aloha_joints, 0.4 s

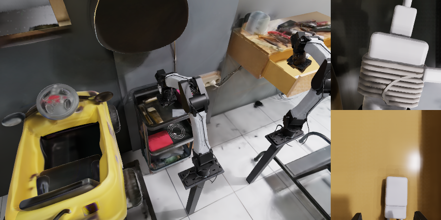R joints -29 84 82 -67 29 51, 242 -495 237, 5 -57 -82, -100 -9 0, 49. L joints 1 116 88 -50 4 4, 432 265 74, 22 -6 -97, -7 -100 5, 31. Camera -314 601 912, 62 -28 -73, -41 -91 0
[0.011, 2.016, 1.540, -0.876, 0.067, 0.071, 0.33, -0.500, 1.466, 1.425, -1.164, 0.503, 0.883, 0.52]

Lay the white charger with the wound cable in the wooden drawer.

[0.053, 1.925, 1.719, -1.161, 0.414, 0.034, 0.00, -0.252, 1.386, 1.650, -1.444, 0.769, 1.053, 0.53]
